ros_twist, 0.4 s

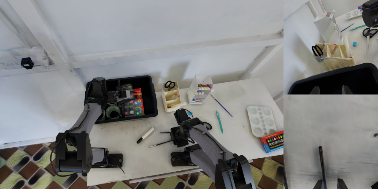R 96 -153 17, -7 24 -97, -97 -25 1, 19. L 287 57 214, 17 -96 -21, -92 -8 -39, 29. Camera -89 15 900, 49 0 -87, -2 -100 -2

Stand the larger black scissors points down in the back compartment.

right_twist: {linear: {x: 0.036, y: -0.022, z: 0.085}, angular: {x: -0.02, y: 0.01, z: -0.25}}
right_gripper: {position: 0.020}
left_twist: {linear: {x: 0.000, y: 0.000, z: 0.000}, angular: {x: 0.00, y: 0.00, z: 0.00}}
left_gripper: {position: 0.029}
